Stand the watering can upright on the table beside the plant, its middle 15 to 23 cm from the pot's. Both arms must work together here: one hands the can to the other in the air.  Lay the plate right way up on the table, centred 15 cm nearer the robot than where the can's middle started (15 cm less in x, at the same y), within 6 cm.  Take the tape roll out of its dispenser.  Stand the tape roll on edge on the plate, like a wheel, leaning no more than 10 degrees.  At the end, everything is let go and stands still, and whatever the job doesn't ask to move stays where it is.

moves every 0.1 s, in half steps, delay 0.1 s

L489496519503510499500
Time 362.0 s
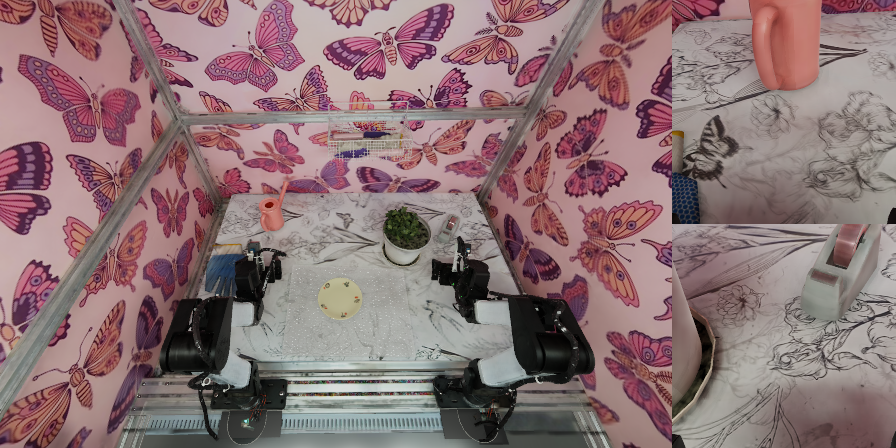C551 R592707375500547588600507496093 L435702377493537593600505506092

L477492535506518497500
L458484573513536494500
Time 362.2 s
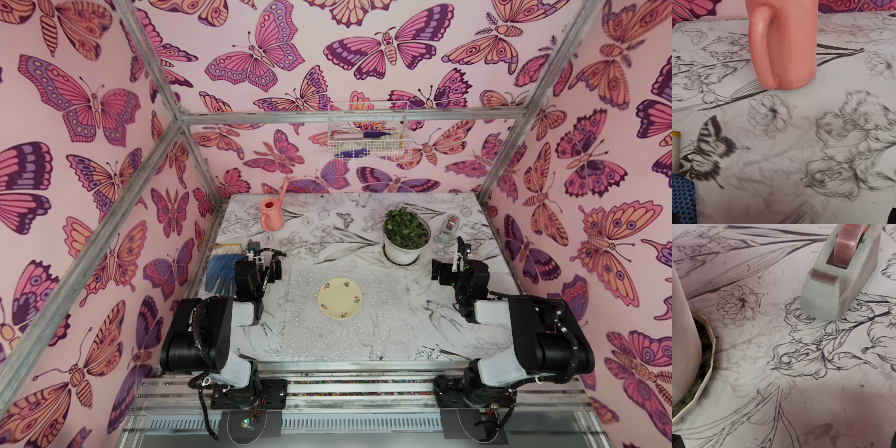C551 R592707375500547588600507496093 L434702377495537593600504504092

L446470600520552493500
L455462606525562494500
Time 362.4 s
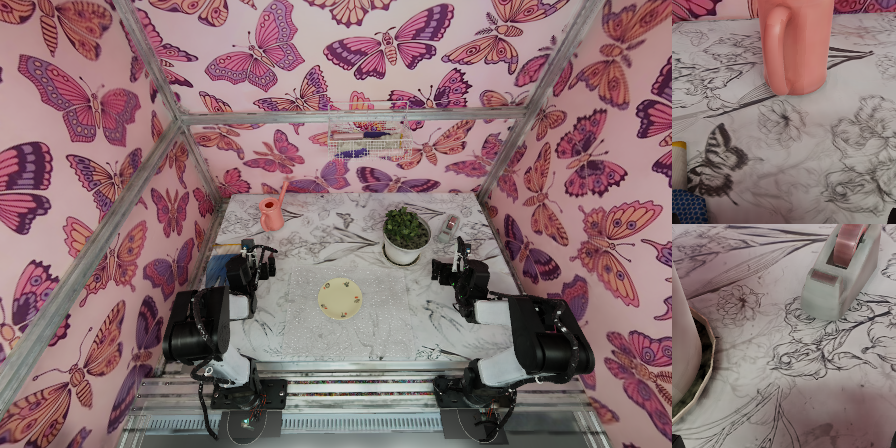C551 R592707375500547588600507496093 L428703383500536593600501500092

L473462593526566495500
L500472563521560496500
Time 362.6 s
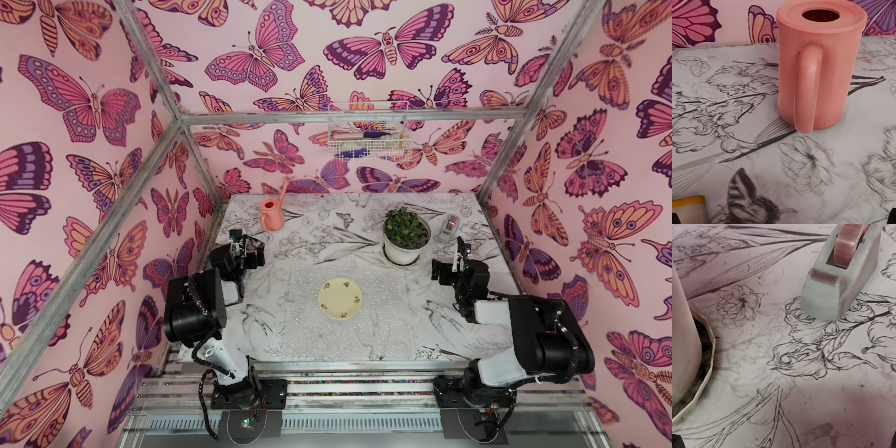C551 R592707375500547588600507496093 L421700393510531595599500489092

L511482541514550496500
L516492516508534498500
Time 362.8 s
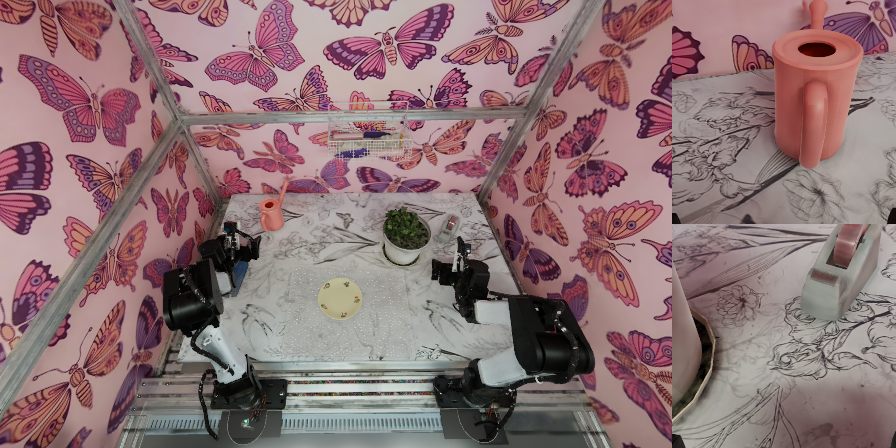C551 R592707375500547588600507496093 L419698399523525594597499477092

L516498505504522498500
L511506497500514500500
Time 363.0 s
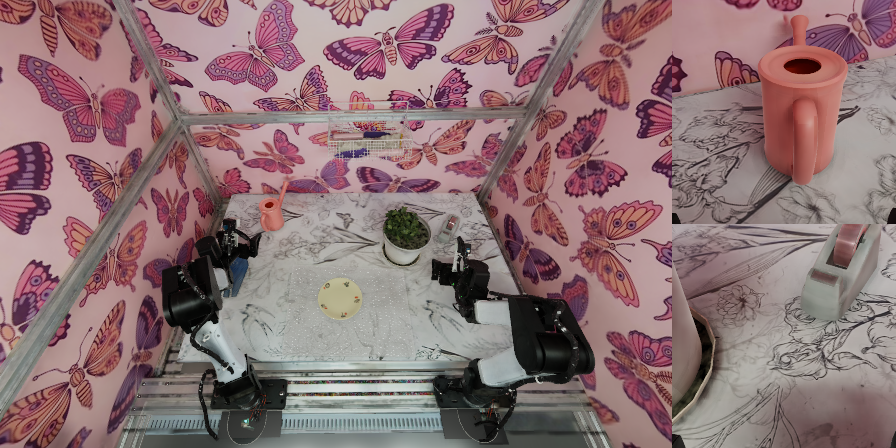C551 R592707375500547588600507496093 L420697400530522593595500469092

L505508499498508499500
L500508500
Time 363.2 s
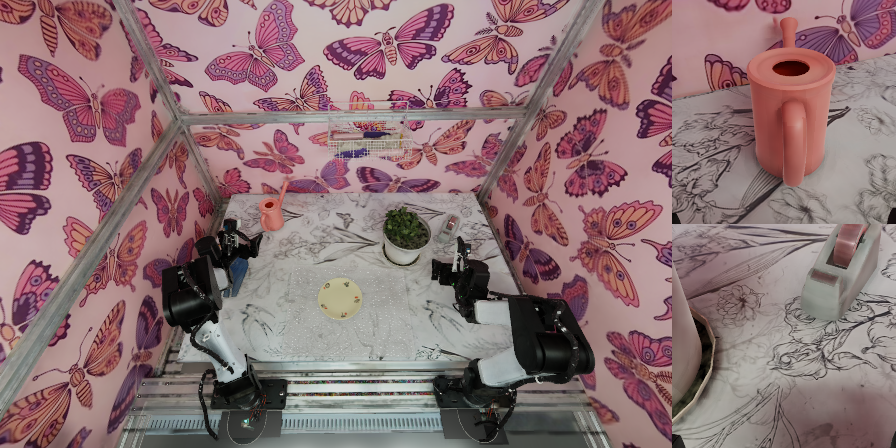C551 R592707375500547588600507496093 L421696400533522592594499467092

L497508501
L497506501
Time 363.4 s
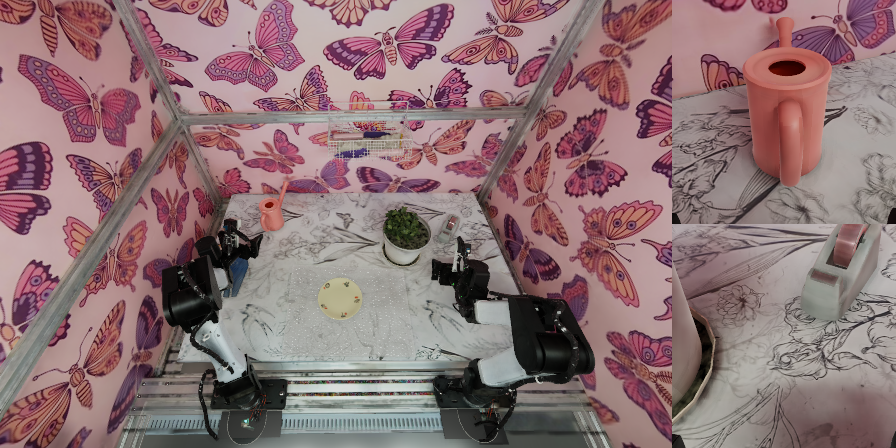C551 R592707375500547588600507496093 L421697400534522592594499465092

L497504501
hold
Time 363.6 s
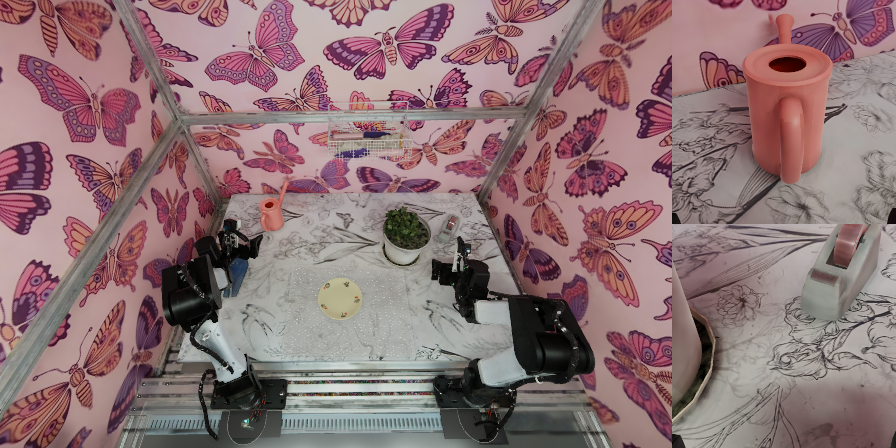C551 R592707375500547588600507496093 L421697400534522591594499465092

hold
hold
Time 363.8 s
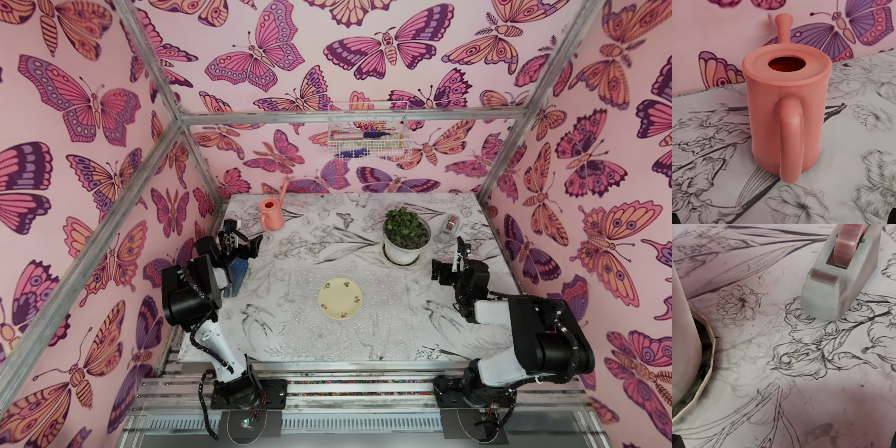C551 R592707375500547588600507496093 L421697400535522591594499465092

hold
hold
L508502521502498501460
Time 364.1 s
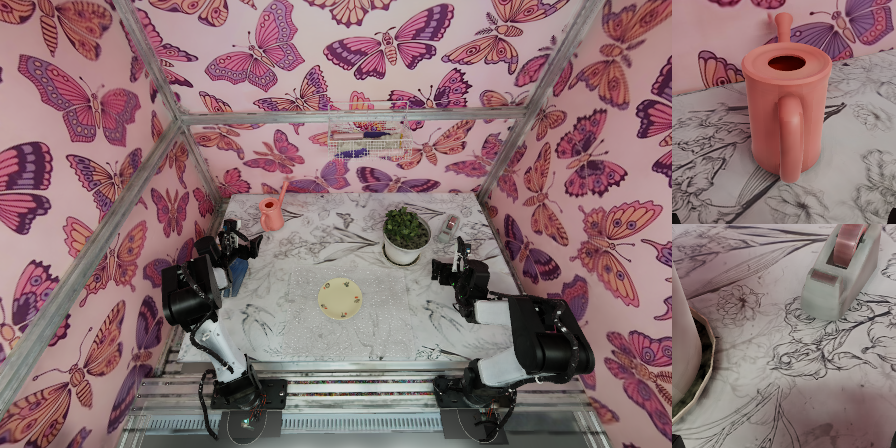C551 R592707375500547588600507496093 L421697400535522591594499465092

L518504541500496500460
L528506563500494500477
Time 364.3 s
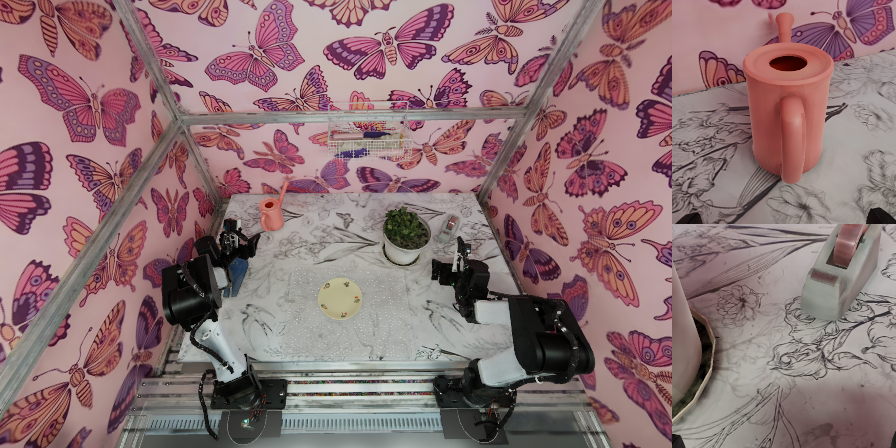C551 R592707375500547588600507496093 L421698401534522591594499465063

L538504573500494500500
L534506573501494498500
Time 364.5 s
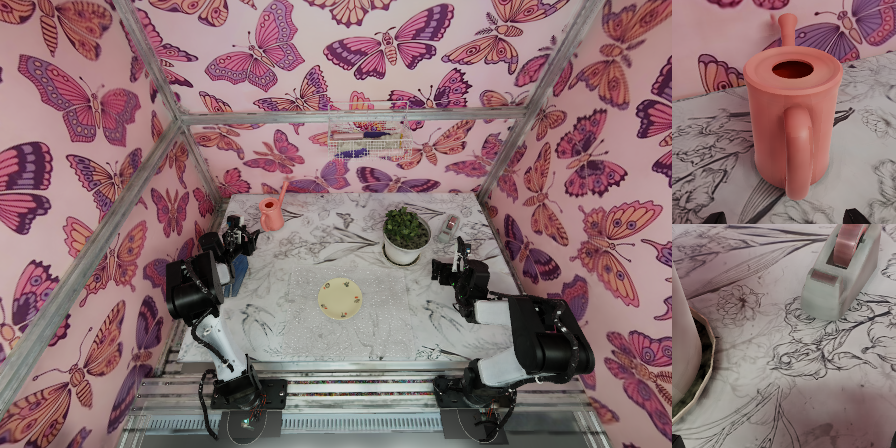C551 R592707375500547588600507496093 L423698406534522591594500465051

L523512567499492497500
L514516555498490496500
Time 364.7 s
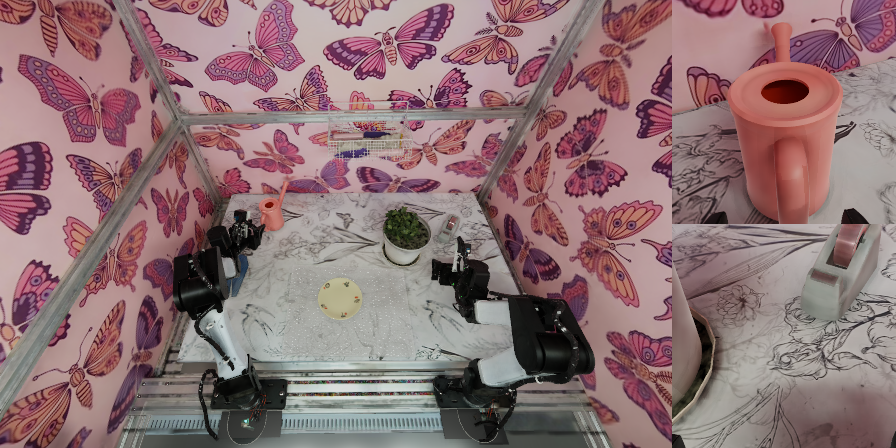C551 R592707375500547588600507496093 L426699413535521591593501464051

L512514547496492495500
L512508528498494496500
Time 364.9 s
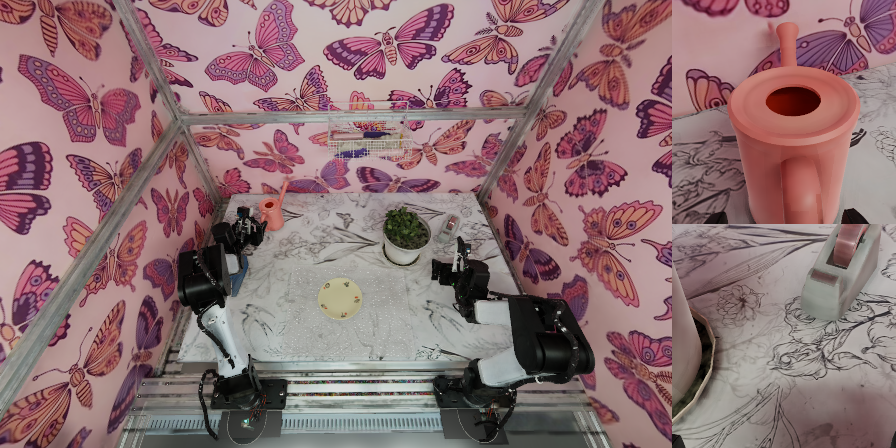C551 R592707375500547588600507496093 L427700417533522592594501465051

L508504514498494496500
L504504505498496496500
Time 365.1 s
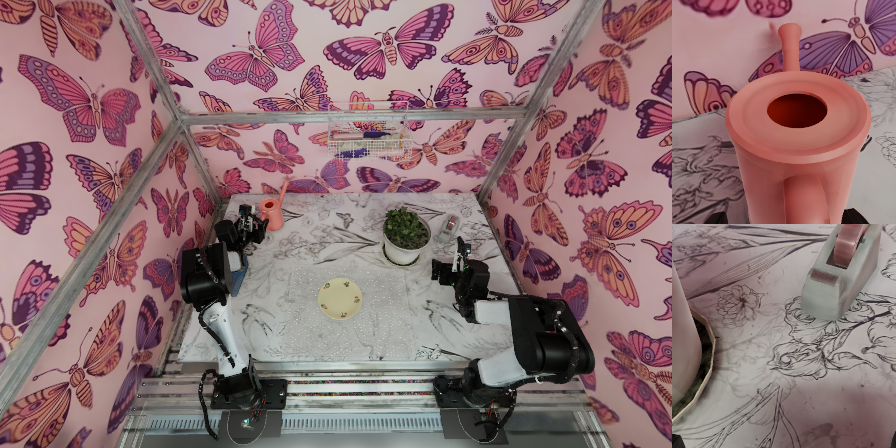C551 R592707375500547588600507496093 L428700419533522592594501466051

L505502503498496496500
L505502503
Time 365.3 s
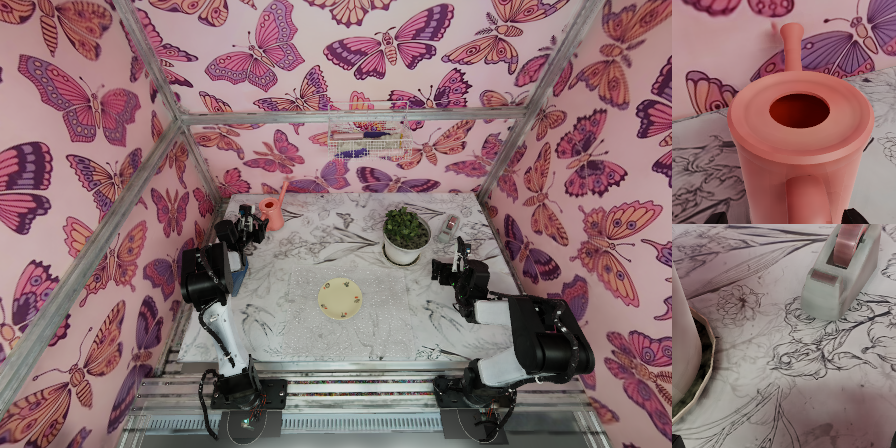C551 R592707375500547588600507496093 L427701419532522592594501466051

L505502503
L506502501
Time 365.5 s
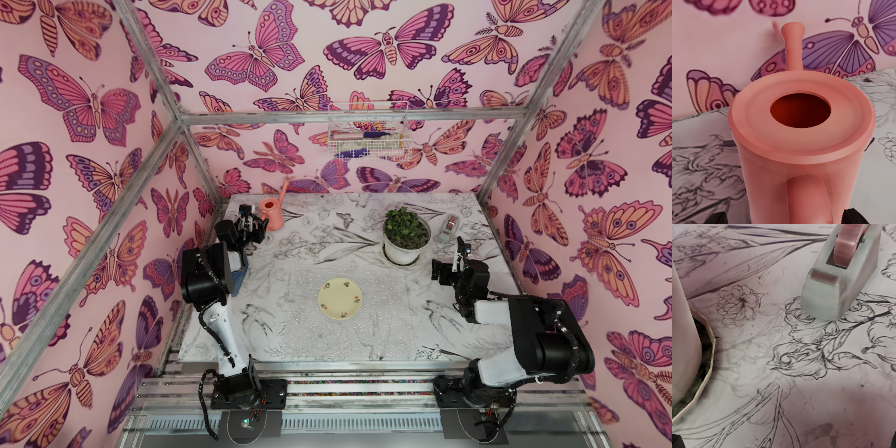C551 R592707375500547588600507496093 L427701419532522592594501467051

L506502501
hold
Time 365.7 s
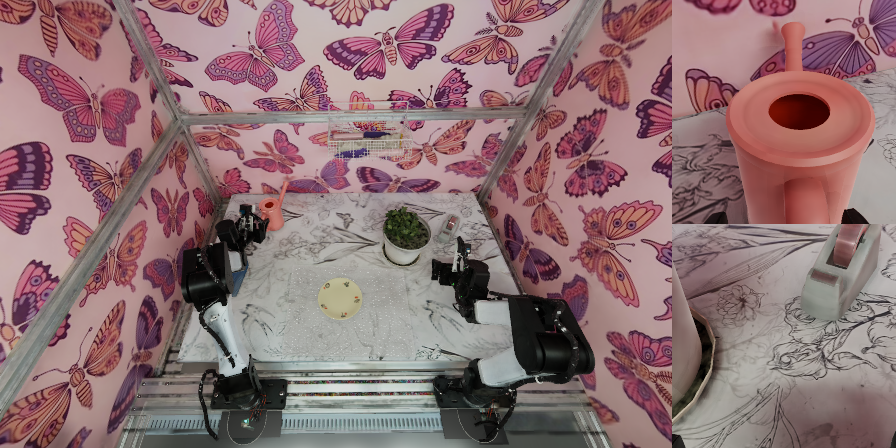C551 R592707375500547588600507496093 L428701420532522592595500468051

hold
hold
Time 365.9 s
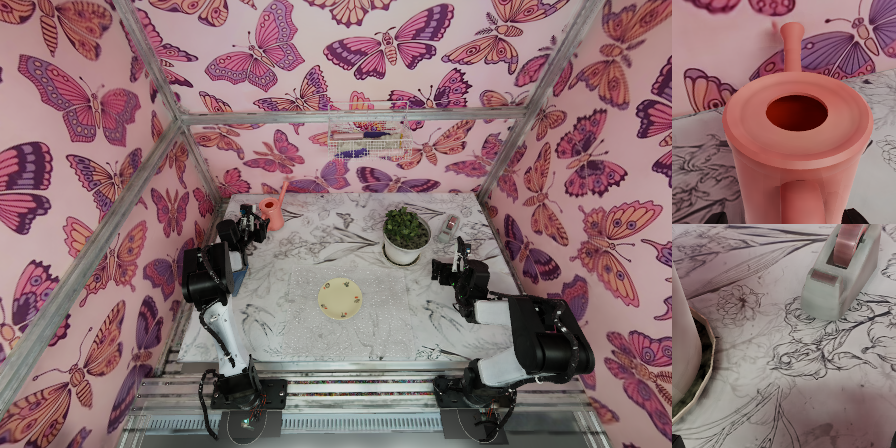C551 R592707375500547588600507496093 L428701420531522592595499468051

hold
L500500500500500500460
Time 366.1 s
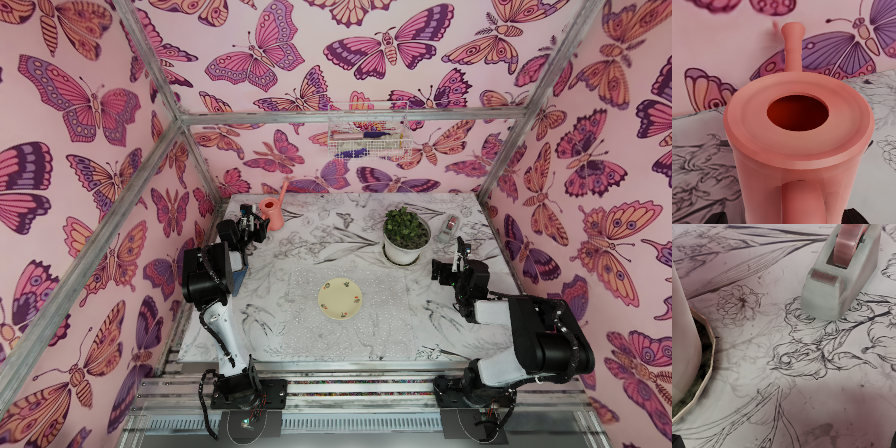C551 R592707375500547588600507496093 L428701420531522592595499468051

L500500500500500500460
L500500500500500500469
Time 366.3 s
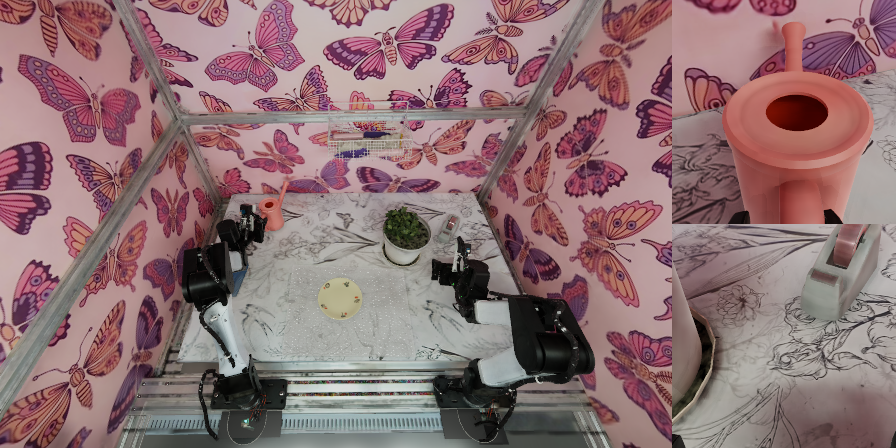C551 R592707375500547588600507496093 L428701420531522592595499468024

L501500498500500500483
L501500498500500500483
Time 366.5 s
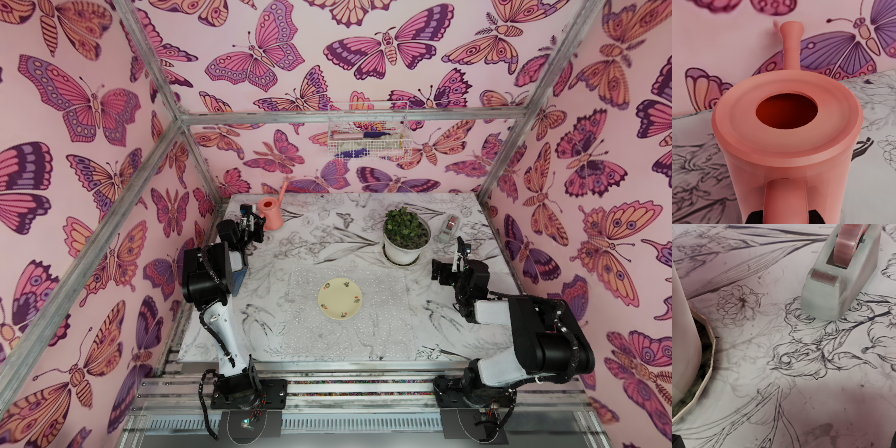C551 R592707375500547588600507496093 L428701420531522592595499468018

L501500498500500500483
L500478493
L500454488
L506408474500504500490
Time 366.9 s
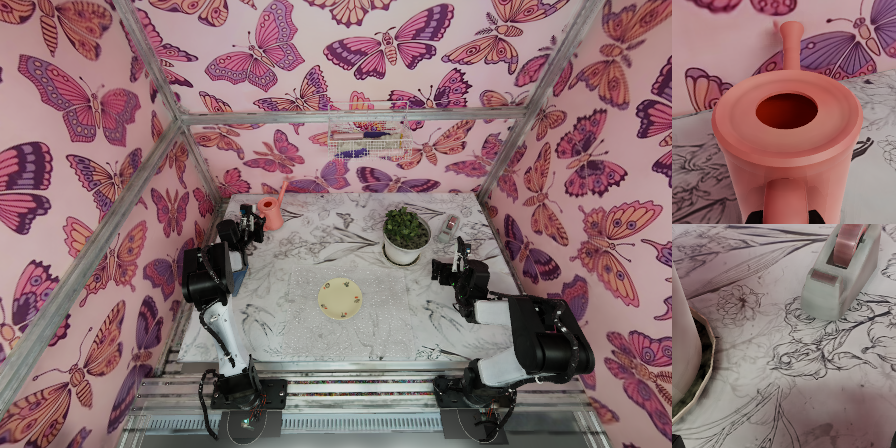C551 R592707375500547588600507496093 L428701420531522592595499468018

L510362459
L540346431506520501490
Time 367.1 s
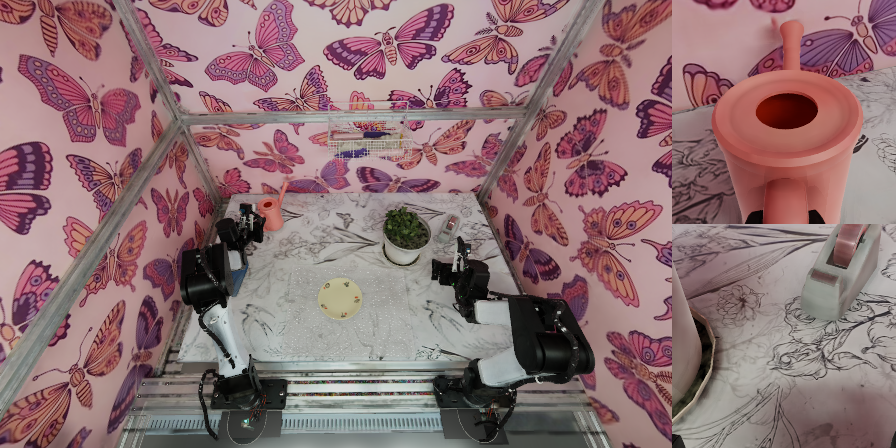C551 R592707375500547588600507496093 L429698418531525592595497468018

L570358409508534502490
R499478490498496499500 L602416386503550502490
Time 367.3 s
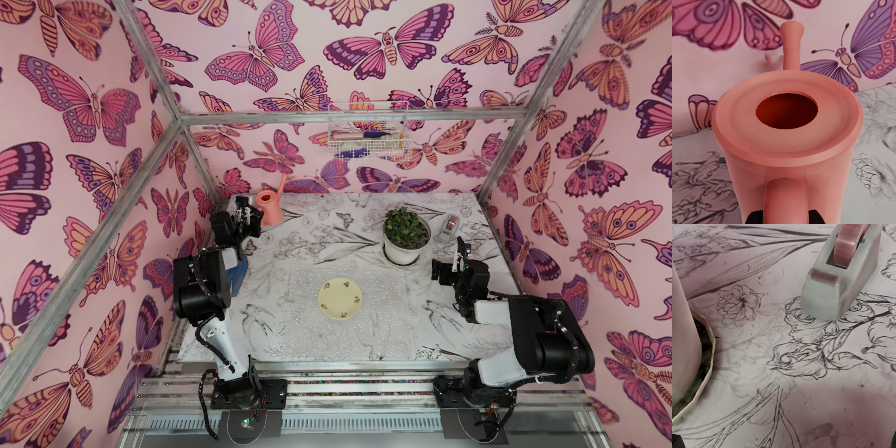C551 R592707375500547588600507496093 L431684414534522591594498465018

R498454480495492497500 L618464377499560502490
R493406461492482493500 L633484371497566501490
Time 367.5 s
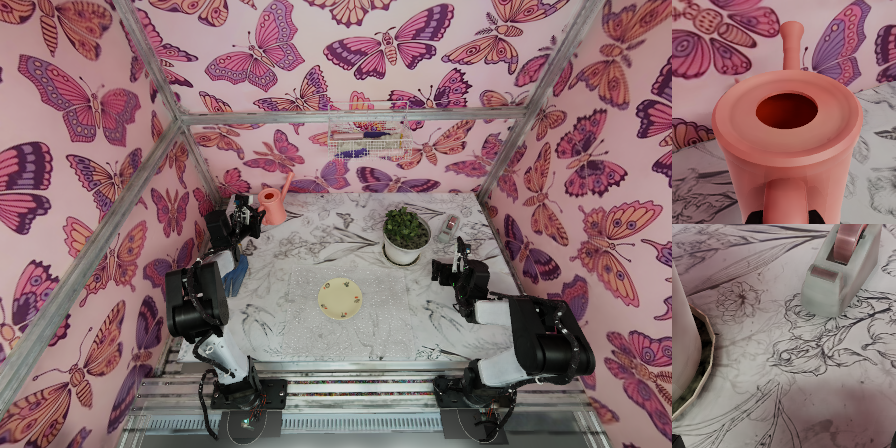C551 R592707374500548588600507496093 L437677406543522588590499456018

R487372446487474490500 L637480369502568501490
R465368433479462488500 L635464368506568501490
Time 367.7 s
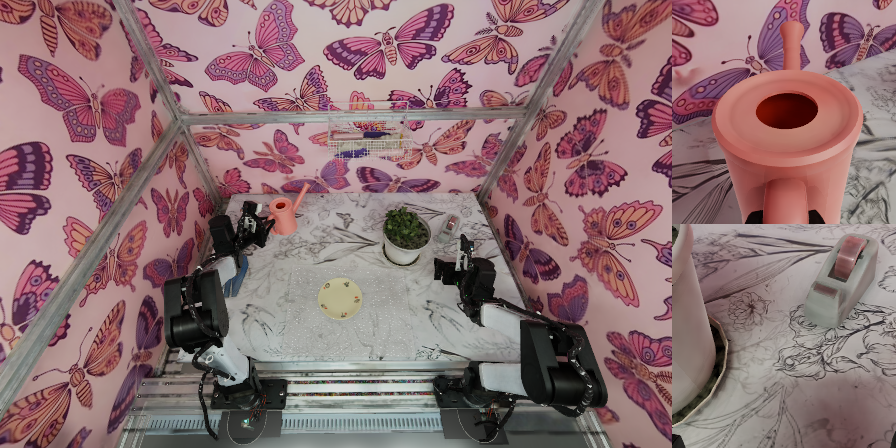C551 R592697372498546589600505500093 L447679397556524579582496443018

R441392419467450485500 L634458370511570502490
R407438413458436485500 L636462374511568502490
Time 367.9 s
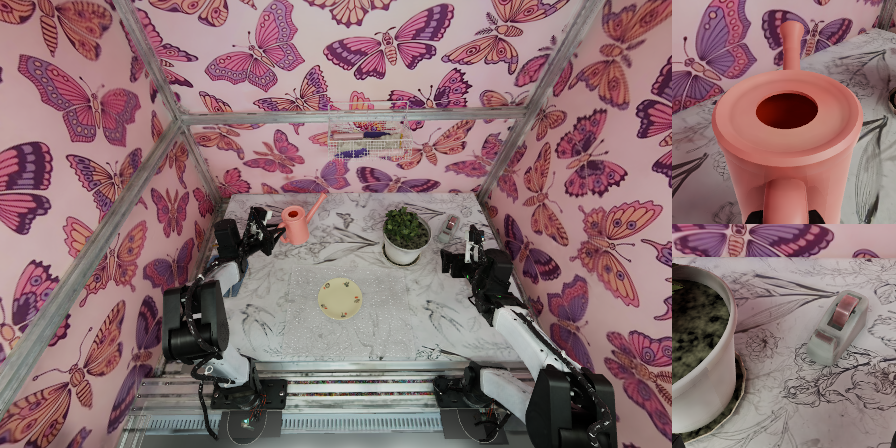C551 R591680369493543590600501507093 L457677388568524569572496431018

R383462411454426484500 L638472375509566501490
R363472413458418485500 L641482381505564499490
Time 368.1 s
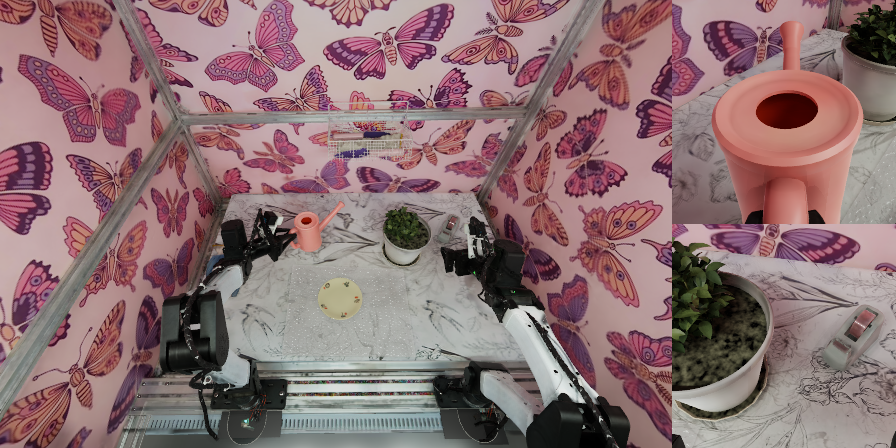C551 R585671365483549585598497521093 L468675380578523558560497420018

R358464417464414486500 L641482390505560499490
R363458422469416486500 L640484403505556499490
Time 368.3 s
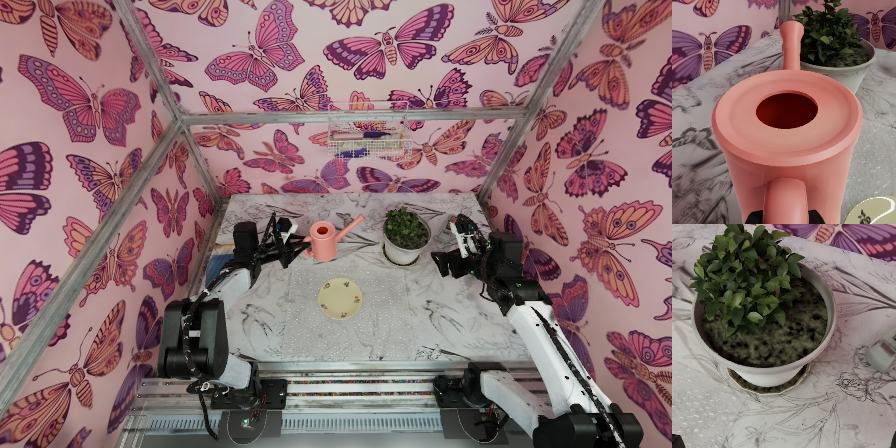C551 R574666360468557576591496542093 L480674371587523544546497411018

R366454424470418487500 L640484411506552497490
R380456428475424488500 L625482429506544497490
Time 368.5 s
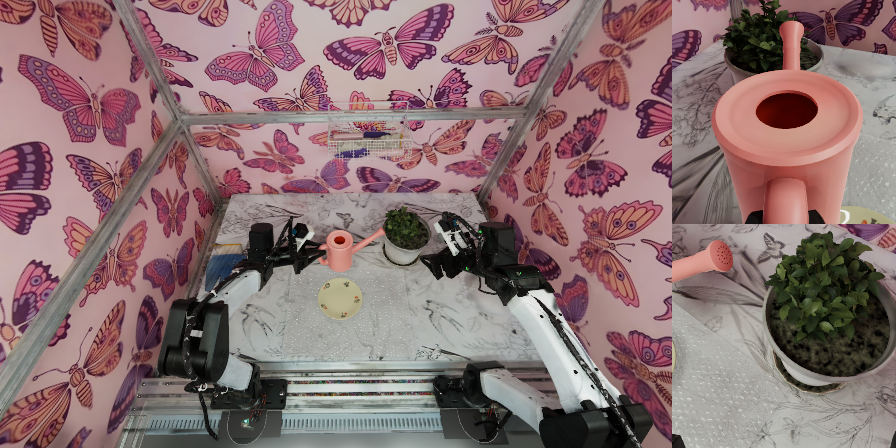C551 R562661356455563564580496560093 L493675364592524530532496405018

R396460432478432490500 L612482447507538495490
R425474442482448492500 L581480473507526495490
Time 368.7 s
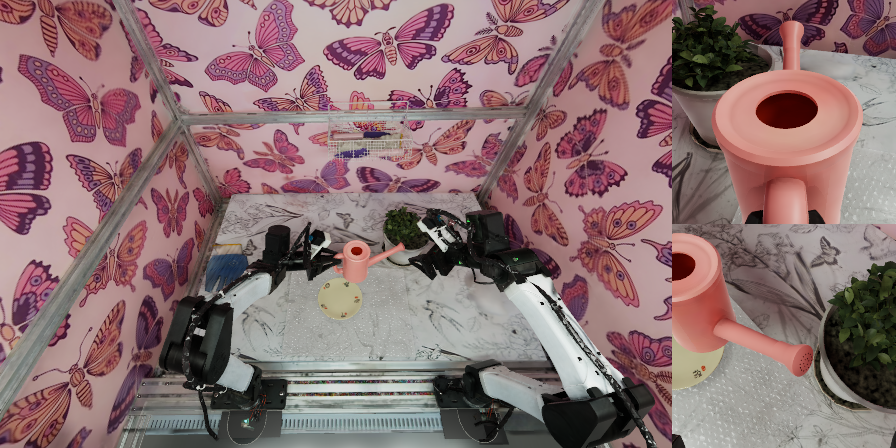C551 R552656353446567551566497575093 L504675357595524518520496402018

R446482450483460493500 L558476488509518496490
R471492462489476496500 L530470497510508494490
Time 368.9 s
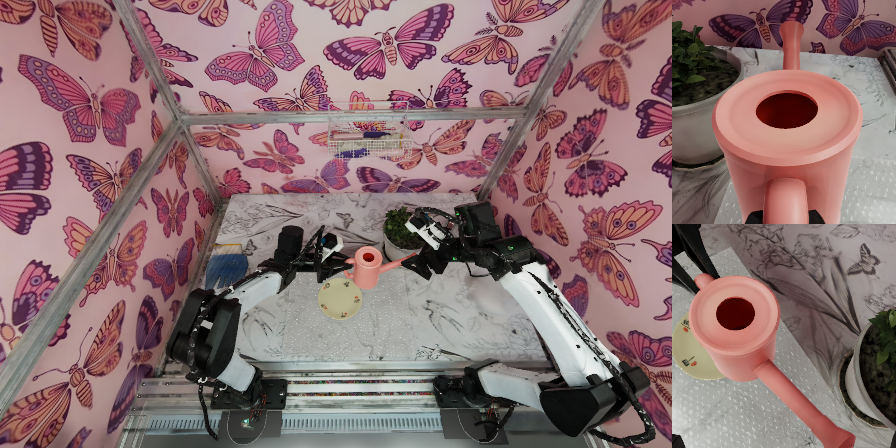C551 R546654350441570541556498583093 L511676354596524510512495401018

R487496471491484499500 L514470504510504494490
R494498478493490500500 L504476505507502495490
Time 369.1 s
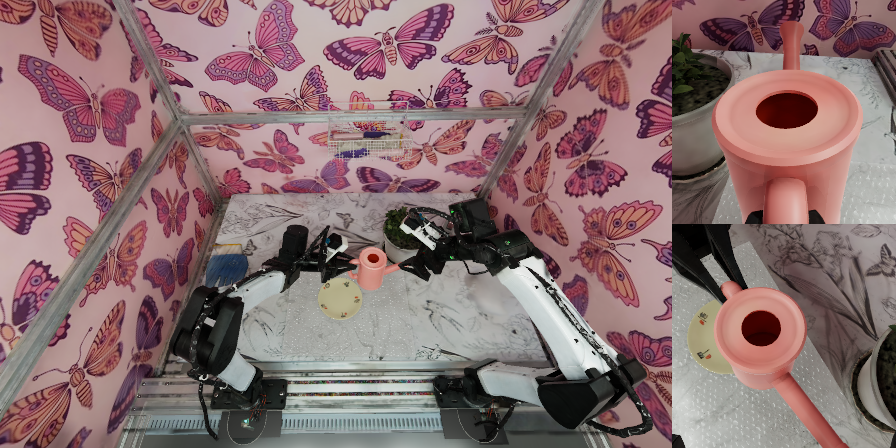C551 R544654348441572537552499586093 L513676354597524509510496401018

R496496484496492502500 L502476504507502495490
R495494488498494503500 L502476504506502497490
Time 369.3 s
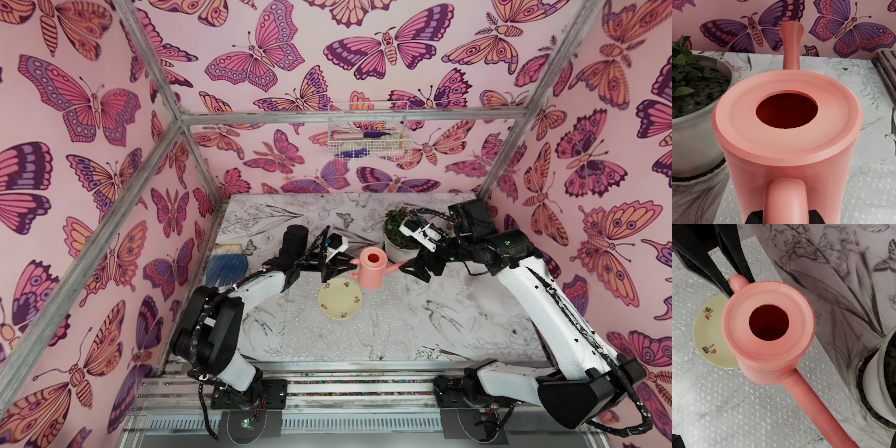C551 R544654347441572535550500586093 L513676354597524509510496401018

R494492490 L502476504507502495490
R495492493 L501478503506502497490
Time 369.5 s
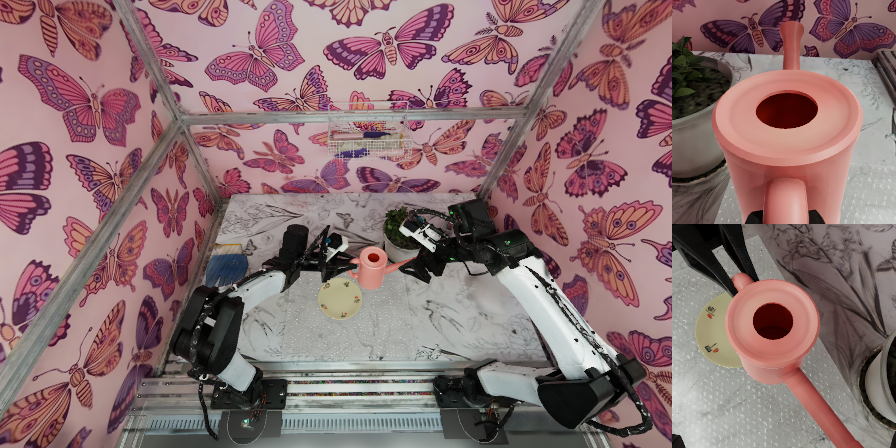C551 R544654347440572534550500587093 L513675354597523509510497401018

R497492494 L501486498
R499494497 L499490497
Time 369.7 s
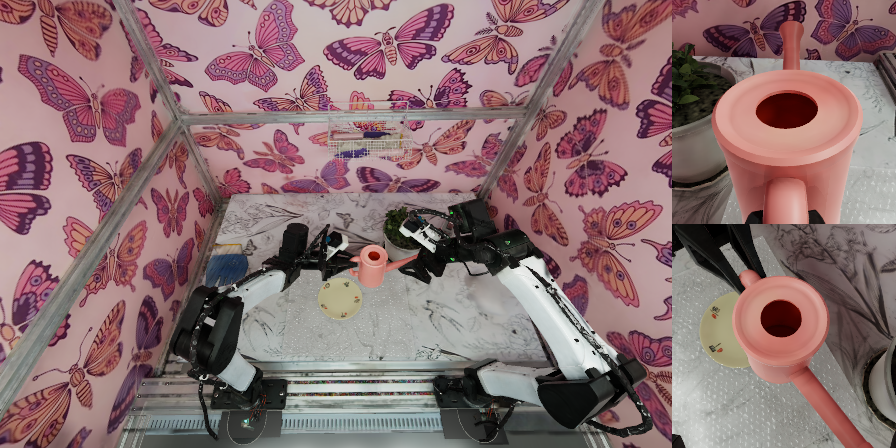C551 R543654346439572533549501587093 L513674355597523509510498401018

L499492497
L500492496
